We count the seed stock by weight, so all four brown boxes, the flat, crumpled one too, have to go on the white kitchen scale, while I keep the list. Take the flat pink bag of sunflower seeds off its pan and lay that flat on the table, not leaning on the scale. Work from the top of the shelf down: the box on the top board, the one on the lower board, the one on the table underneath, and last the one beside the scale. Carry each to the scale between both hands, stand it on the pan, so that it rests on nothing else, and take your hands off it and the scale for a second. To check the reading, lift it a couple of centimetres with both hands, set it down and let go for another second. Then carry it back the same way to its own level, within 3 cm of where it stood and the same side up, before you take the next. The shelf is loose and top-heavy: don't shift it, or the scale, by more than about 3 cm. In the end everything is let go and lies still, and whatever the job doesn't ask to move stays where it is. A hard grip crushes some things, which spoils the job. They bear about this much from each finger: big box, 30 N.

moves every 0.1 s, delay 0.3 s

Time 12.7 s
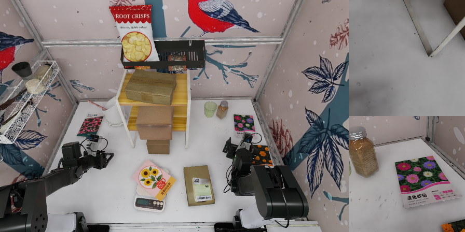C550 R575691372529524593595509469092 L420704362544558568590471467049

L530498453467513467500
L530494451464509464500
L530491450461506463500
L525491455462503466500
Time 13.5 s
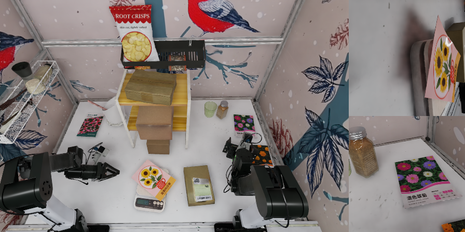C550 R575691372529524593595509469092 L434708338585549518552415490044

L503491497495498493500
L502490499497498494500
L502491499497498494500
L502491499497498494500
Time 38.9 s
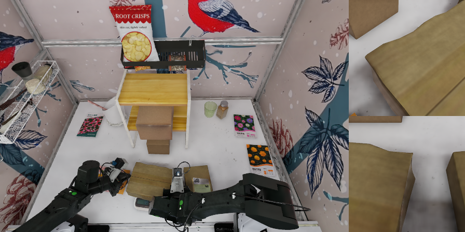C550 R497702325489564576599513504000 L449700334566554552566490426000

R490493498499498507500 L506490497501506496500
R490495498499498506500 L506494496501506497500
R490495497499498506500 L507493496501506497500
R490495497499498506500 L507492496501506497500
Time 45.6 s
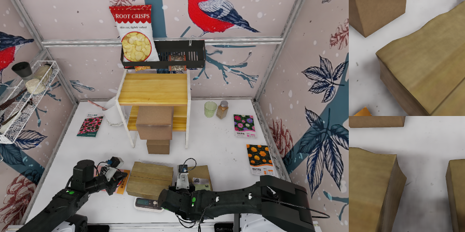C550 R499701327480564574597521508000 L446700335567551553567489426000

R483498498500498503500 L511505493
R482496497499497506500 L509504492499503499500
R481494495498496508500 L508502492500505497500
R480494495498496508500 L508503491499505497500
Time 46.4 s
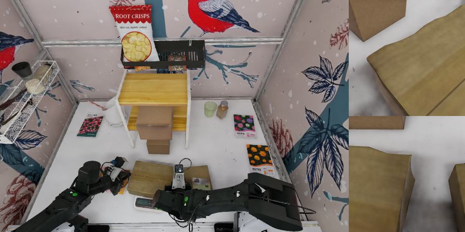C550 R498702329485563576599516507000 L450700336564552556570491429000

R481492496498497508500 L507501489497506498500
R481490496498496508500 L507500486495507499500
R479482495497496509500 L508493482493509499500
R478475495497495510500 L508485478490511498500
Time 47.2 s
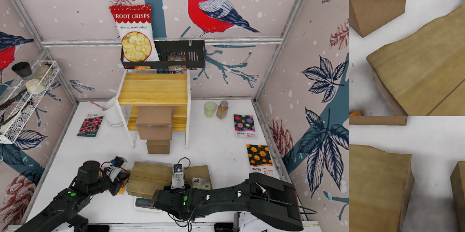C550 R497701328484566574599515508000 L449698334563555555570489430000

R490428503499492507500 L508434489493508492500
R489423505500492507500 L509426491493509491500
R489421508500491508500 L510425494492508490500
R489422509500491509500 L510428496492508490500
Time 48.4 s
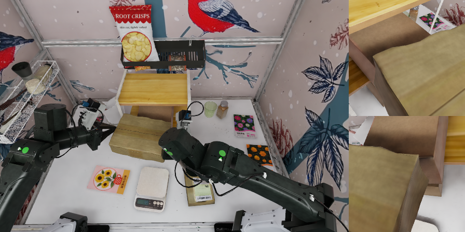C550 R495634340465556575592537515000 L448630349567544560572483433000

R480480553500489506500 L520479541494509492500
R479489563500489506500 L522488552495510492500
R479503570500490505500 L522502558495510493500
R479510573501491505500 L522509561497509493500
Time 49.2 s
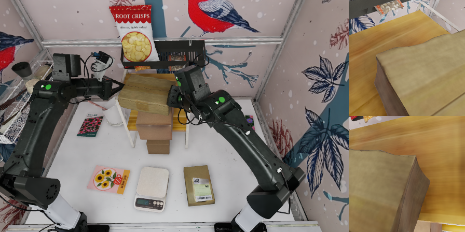C550 R499621378466555576591541510000 L452618388568542560572476435000

R484510520503493505500 L515513510501508496500
R488514510500495503500 L510514502499506498500
R495515502498495501500 L502513497496505499500
R503514498497495500500 L494513496494505499500
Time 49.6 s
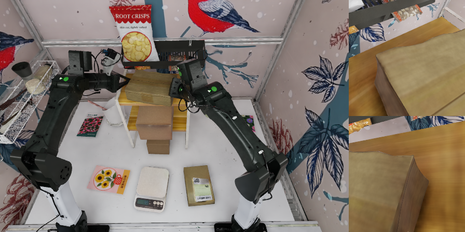C550 R501625393468555578591540509000 L453624402569541560572476435000

R508510496498494499514 L488511496494504500500
R513504494499494498506 L483508498495504500500
R513501491503491491500 L483504499499501502500
R511498489508489485500 L484501498502499503500
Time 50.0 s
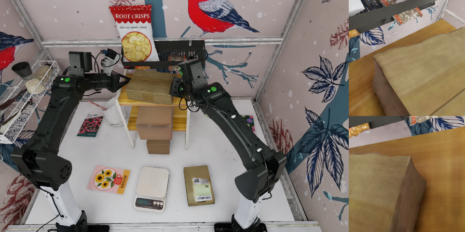C550 R501627395467553578590541510001 L453625403571539559570475433000

R514499486514485474507 L481498493505496505500
R515500483519481465508 L477494487508494506500
R515501481523478459512 L475486480511493507500
R515501479525477456508 L474479477514492507500
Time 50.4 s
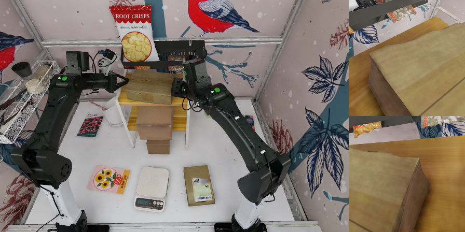C550 R501625393462550577591536522003 L451625402573539555567474430000

R515502479528477453511 L475480477514492506500
R514503478530476451508 L477485478513491505500
R510505477532476449513 L480490478512491504500
R508507478534476449509 L483492477512491503500
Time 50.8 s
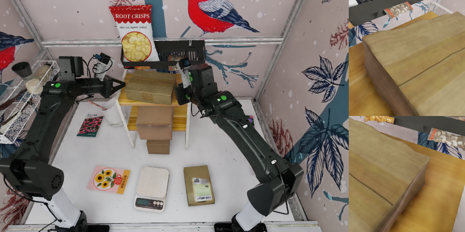C550 R504622388461545580589496545018 L448623394572537559568480429000

R503511478536477449513 L488494475513492502500
R501515478537478450509 L493495474513493501500
R497521479538480451513 L498502477513493499500
R496525481539482453508 L503508480513494498500
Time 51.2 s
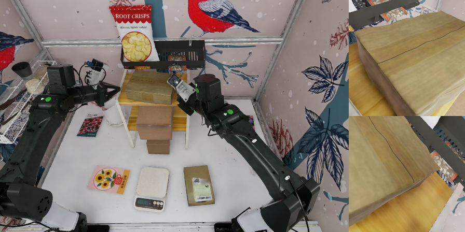C550 R505622381458536583562444555034 L446621384570531564570488430000

R499535485536487459507 L503524490512493498500
R503542488533491464500 L501533500512491498500
R507547494522496475500 L499540510510490501500
R509548498513499484500 L497541515509490503500
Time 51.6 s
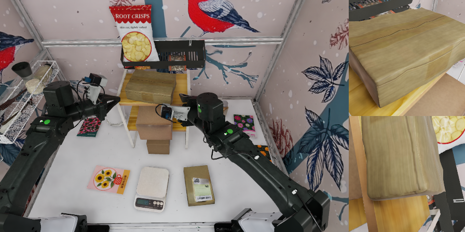C550 R502628374452524584518409537048 L449625373571523567570494428000

R510541501505502491500 L495532514506492504500
R510539501499503494500 L494527510503493504500
R510529501497503496500 L492515509502494503500
R509525502496503496500 L492509509502494503500
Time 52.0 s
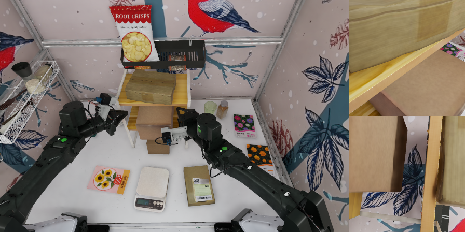C550 R502642371450519584493402517050 L452641372570521568571496429000

R509524501495503496500 L491505509501494503500
R508525500495503495500 L491505508501494503500
R508525500494503495500 L491507508500494503500
R509526500494503495500 L491507508500494503500
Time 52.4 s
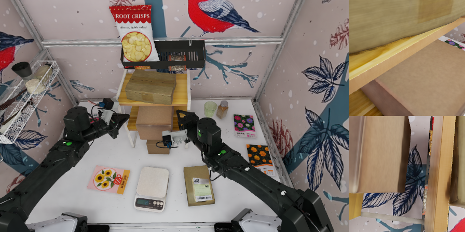C550 R502644371449516585492401514050 L453645372569520569571498430000

R508523500495503495500 L492507507500495503500
R507518500496502496500 L494506505499496502500
R505511501497502497500 L495504503
R503505501 L497502501
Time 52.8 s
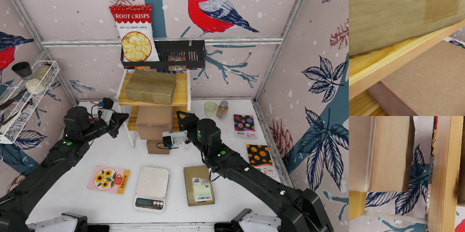C550 R502647371450518585491402516050 L452645373567520571573499431000

R501502500
hold
hold
hold
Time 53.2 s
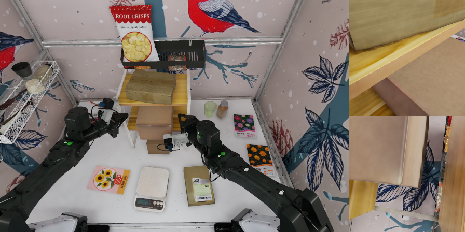C550 R504650371453522585488403519050 L451646374565521573574500433000

hold
R499498500
R499498500
hold
R500498500
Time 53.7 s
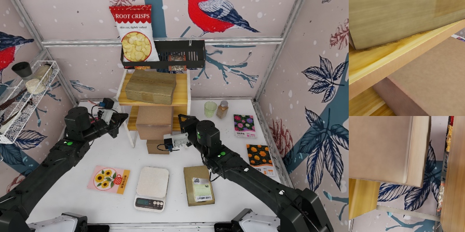C550 R504651371453523585488403520050 L451646374565522573575500433000

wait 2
R498497503502500502500 L501501502503501501500
R497496505504500504500 L501503505505501503500
R495499511506501508500 L504511511509502507500
R494502516508503512500 L506516516514502510500
R493512519507503513500 L510524519513502510500
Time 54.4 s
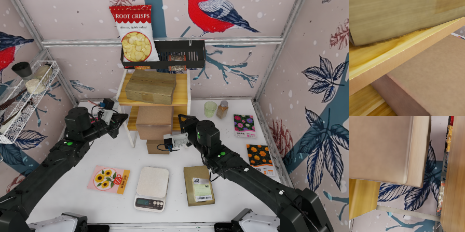C550 R504651371453523585488403520050 L451647374565522573574500433000

R492516521507503514500 L512527519511502508500
R493516518506503512500 L514522517509502505500
R494514515504502510500 L514518513506501503500
R496507510504502507500 L512509509505501501500
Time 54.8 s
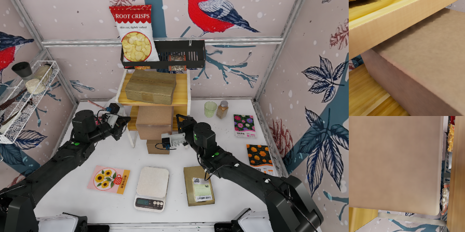C550 R501657376453518586494402517050 L452657378564525572573509432000

R496503506503502506500 L511504507505500501500
R493501503502501504500 L513500504504500500500
R489502500500500503500 L517499502503500500500
R485501499 L519497500503501500500
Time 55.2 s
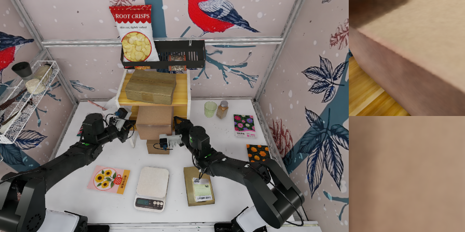C550 R499665381454515587499401516050 L455666382565527571571512431000

R481497498501498503500 L520497500502502499500
R485492500502498503500 L514496501
R488492500502498503500 L512495501
R489492498502497503500 L511495500
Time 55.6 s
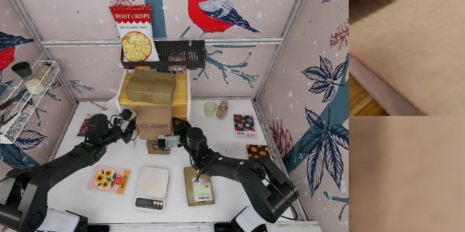C550 R497667381455516588499401517050 L459667381566526571570514430000

R489492497502497503500 L510495500
R488492497502496503500 L510495500
R488491497502496503500 L511494499
R489492497501496503500 L510494499
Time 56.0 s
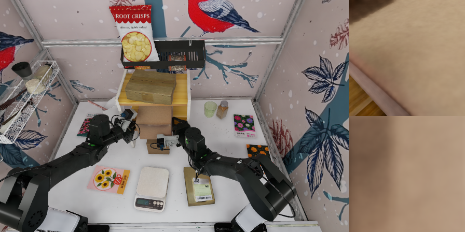C550 R497667382456515589499401517050 L459667382565526571571514431000

R489492497501496503500 L509494498
R487487492504495502500 L511490493504505499500
R486482488506494502500 L513485488506507500500
R487482475504493501500 L510486472504510501500
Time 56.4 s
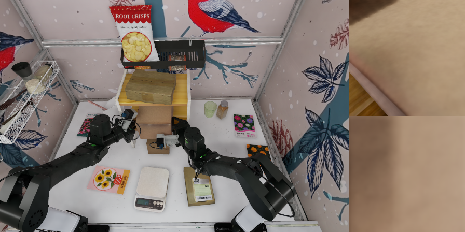C550 R496667382457515589500401516050 L459667382564526572572514432000

R487481462503493500500 L509488456502514503500
R490480447502494500500 L505488439501516505500
R494485441501496499500 L503495430498517506500
R497492435500499498500 L502504420495518508500
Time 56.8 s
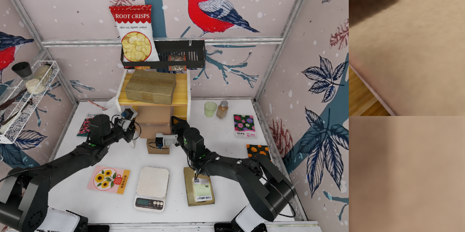C550 R496665380458513590501401515050 L459666381563525574572516433000

R500498433499502498500 L502513413493519509500
R502503431499503499500 L500520410492519510500
R504506433499504500500 L500524410492519511500
R504511439500504502500 L501530417494518511500
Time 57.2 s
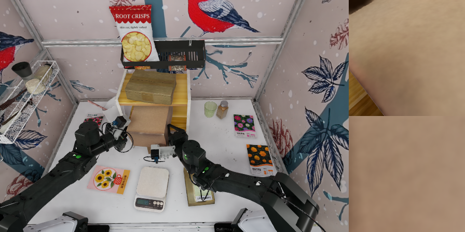C550 R492657361454509588502401511050 L455658365565525572568523430000

R504515444500504504500 L501535423495517511500
R502524456500502506500 L503543439497516510500
R500527465500500508500 L505542452499516509500
R500532478500500509500 L507548467500514509500
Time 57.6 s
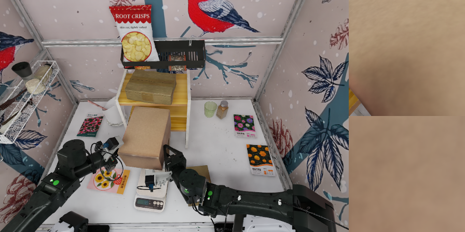C550 R489657337453508588503401510050 L453658342569530566559529425000

R499531483499500510500 L507547474501513509500
R500531488499501510500 L508546479502513509500
R500529490499502511500 L508542482503512509500
R500528491499502511500 L508539483504512509500
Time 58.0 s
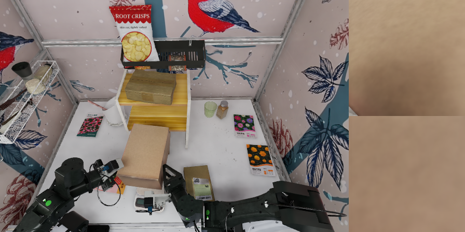C550 R489669325454507588503401510050 L452669330571536560550535420000

R500527491498502511500 L509534484505511507500
R499523492498501510500 L510525487505511504500
R498521494498499508500 L511519490505510501500
R497522496496498507500 L512513492503509498500
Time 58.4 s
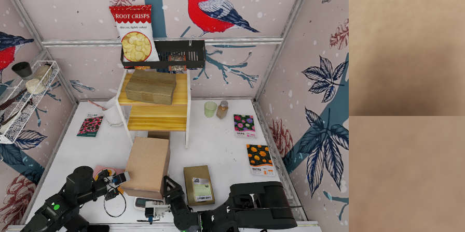C550 R489684321458508590502401510050 L452685325569547555540539417000

R498526497494498504500 L513511493501509496500
R501519500495499502500 L508510495500507497500
R505512503497502500500 L504510498500504498500
R512504504 L498506493499506499500
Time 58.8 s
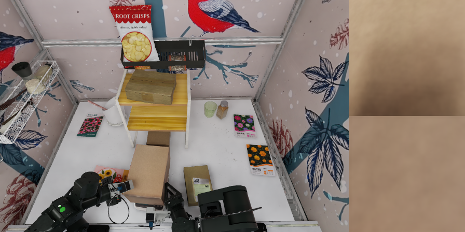C550 R490695319460509591503401511050 L453695323567553552534540415000

R519501504500503498500 L492507489497509500500
R523499504 L487501494499506499500
R527496505500503498500 L483495503502500498500
R525495507500504499500 L487494504503499499500
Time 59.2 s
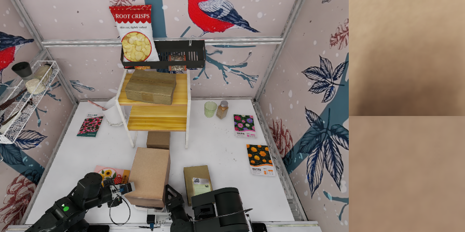C550 R490698319459511591503401514050 L453699322568555549531539413000

R521498508501505498500 L492497502
R518503508501505496500 L495499500
R518504508501506495500 L494500501
R519504509501506495500 L494500502501498502500
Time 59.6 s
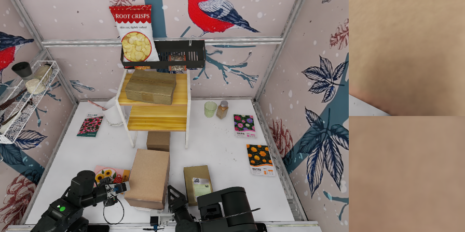C550 R492696318456511589505401515050 L450698322571552547530538413000

R519504509502506495500 L493500503501497502500
R516503508502506496500 L494500503501497501500
R512501507502505497500 L495501502
R508500506501504498500 L497502501
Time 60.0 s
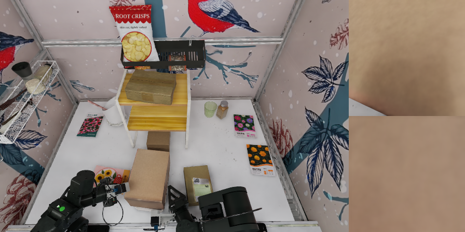C550 R493697317456512589504401515050 L450697322571552546529538412000

R505500504501503499500 L498502501
R502500501 L498502501
L499502501
L499502500
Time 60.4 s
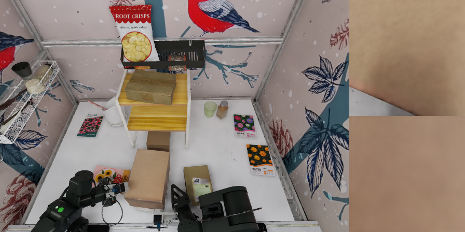C550 R496697319459512591502401514050 L449697322571552548530539413000

hold
hold
hold
hold
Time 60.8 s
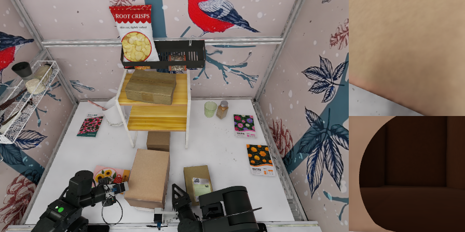C550 R497697319461512591502401514050 L448697322570552549531539413000

R500503498500502498500 L500502496501505501500
R501505497500505496500 L500502492502510502500
R492504495500504497500 L501500496502507502500
R483500493499502500500 L504497501502503500500
R480498496499500502500 L510495502
R480497498 L514493503502499498500
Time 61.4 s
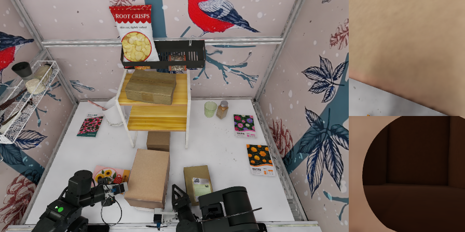C550 R497698319463512592500401513050 L447698322570553548529541414000

R482498500499499502500 L518495500501501498500
R482501500 L518497497500502498500
R488503500 L512499500
R489502499 L508498500
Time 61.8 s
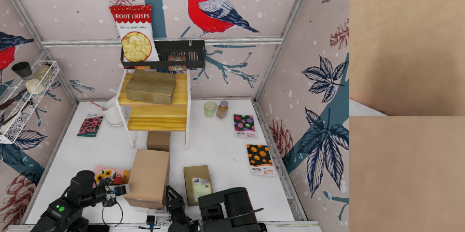C550 R491697317463512592503401514050 L450697321571553546524542413000

R489501498499497500500 L506498499499501497500
R489501497499496500500 L506497498500502497500
R489501497499496500500 L506497498500502497500
R489501497498496500500 L506497498500502497500
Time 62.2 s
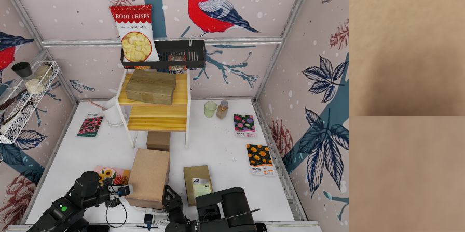C550 R490697318466511593504401513050 L452698321570554547525543413000

R489501497498496500500 L506497498500502497500
R490501497498496500500 L506497498500503497500
R491498496499495499500 L505495495499504498500
R491494496499494497500 L504492492498505499500
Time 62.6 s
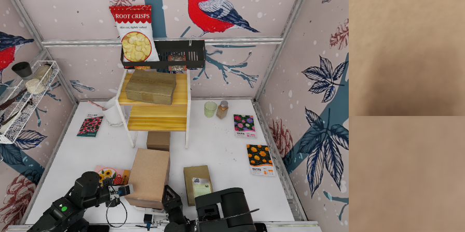C550 R490697318467510594504401512050 L452698322570554547526543413000

R492486495500494497500 L503483491499506498500
R492478494500493497500 L502474491499506498500
R492474494500494501500 L503467495502506496500
R492475494499494505500 L504464498505505495500
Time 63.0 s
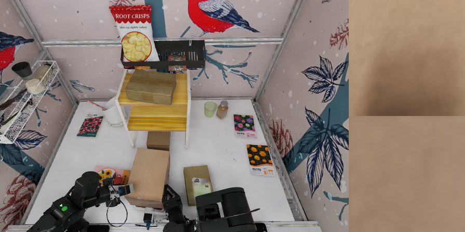C550 R490696319467511594502401512051 L452698322570554547526542413000

R494487495499495503500 L503477498504504496500
R495497496499496502500 L503488498503503498500
R494500496499496501500 L503492497502503498500
R494500495499496502500 L503492497502503498500
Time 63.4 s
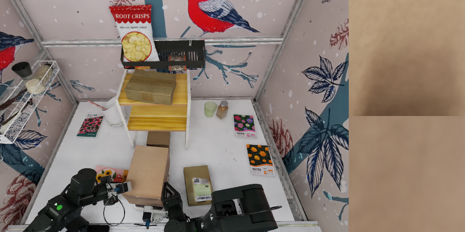C550 R489690319466510594502401511051 L452691322571553547526542413000

R494500495499496502500 L503492497502503498500
R495500496499496502500 L503492497502504498500
R495499496499496502500 L503492497502504498500
R495499496499496502500 L503492497502504498500
R495499496499496502500 L503493497502503498500
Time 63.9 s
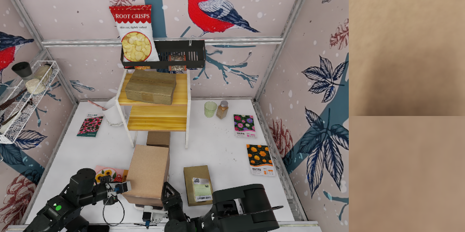C550 R489689319466510593502401511051 L452691322571552547526543413000

R495500496499496501500 L503493498501503498500
R496500496499496501500 L503494498501503498500
R496501497499497501500 L503494498
R497501498499497500500 L503495499
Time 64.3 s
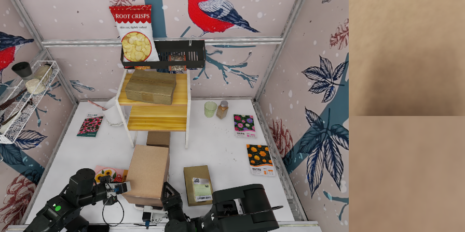C550 R489689318465509593503401511051 L452690321571552547526543414000

R497500498 L503495499
R497501498 L503496499
R497500499 L503495500
R497501499 L503496500
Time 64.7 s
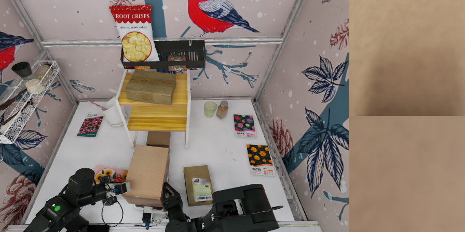C550 R489689318464509593504401511051 L452690321572552547525543413000

R497500499 L503495500
R497501498 L503496500
R497501498 L503496500
R497500499 L503496500
R497500499 L503496500
R497501499 L503496500
R496502499499497502500 L504498503501500498500
R496504500498496504500 L505499506502498497500
R496510502498495506500 L507506508502497497500
R497515504498494506500 L509512510503496496500
R498520505498494503500 L508519509501496497500
R498519505498494501500 L507520508501496498500
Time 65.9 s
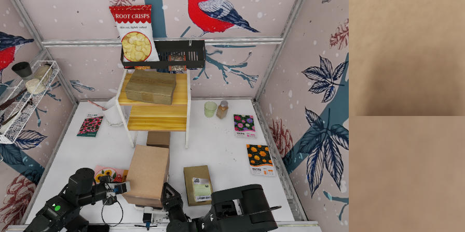C550 R489690318463509593506401512051 L452690321572551547525544414000

R502513505499498498500 L501517507500495500500
R506510506500502495500 L496516504499495503500
R513504504501502496500 L490513499498498503500
R520503503501502496500 L485514495497500504500
